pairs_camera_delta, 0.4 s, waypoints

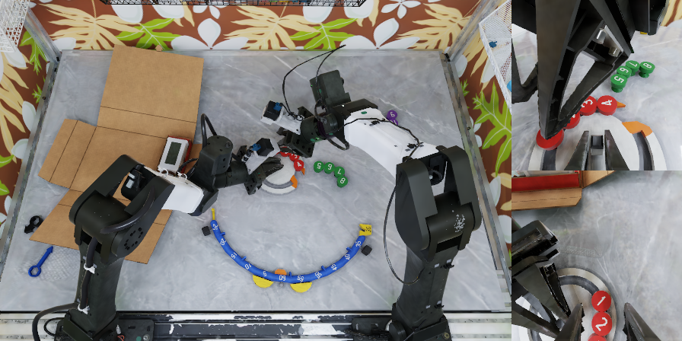R 58 -73 895, -64 15 75, 26 -88 40, 39. L 52 -15 903, 87 -17 45, 37 85 -38, 11. Camera 854, 0 -41 -91

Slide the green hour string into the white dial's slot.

R: position x=+55 y=+20 z=-12 rotation rx=-1.0 ry=+3.4 rz=-4.8 grip=+6 | L: position x=-2 y=+0 z=-1 rotation rx=-0.1 ry=-0.1 rz=-0.4 grip=-11
